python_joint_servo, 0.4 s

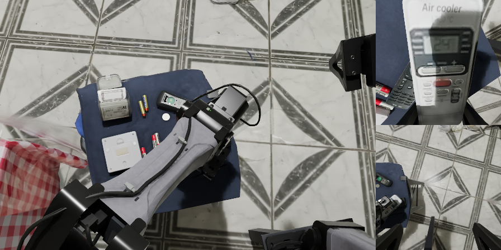R joints -13 77 100 -83 -4 -13, 283 -275 321, 48 -2 -87, 1 -100 3, 92. L joints -48 107 73 -55 1 -4, 227 -19 47, 0 0 -100, -70 -72 0, 52. Camera 97 31 716, 31 -5 -95, -17 -98 0
right.servo_j([-0.220, 1.349, 1.742, -1.451, -0.078, -0.220])
right.gripper.move(0.092)
left.servo_j([-0.840, 1.874, 1.283, -0.965, 0.010, -0.067])
left.gripper.move(0.052)

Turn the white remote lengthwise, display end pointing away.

left.servo_j([-0.976, 1.788, 1.170, -0.883, -0.027, -0.611])
left.gripper.move(0.042)
